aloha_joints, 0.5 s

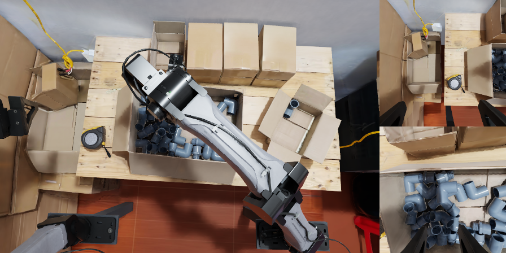R joints 50 134 138 -80 10 54, 344 55 133, 27 7 -96, -9 -99 -10, 41. L joints 11 76 100 -83 6 10, 280 352 301, 50 0 -86, 0 -100 0, 92. Camera 154 -2 753, 21 0 -98, 3 -100 0
[0.198, 1.333, 1.744, -1.452, 0.107, 0.176, 1.00, 0.872, 2.334, 2.406, -1.396, 0.169, 0.951, 0.45]

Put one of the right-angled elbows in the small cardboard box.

[0.198, 1.333, 1.744, -1.452, 0.107, 0.176, 1.00, 0.876, 2.365, 2.424, -1.416, 0.166, 0.964, 0.43]
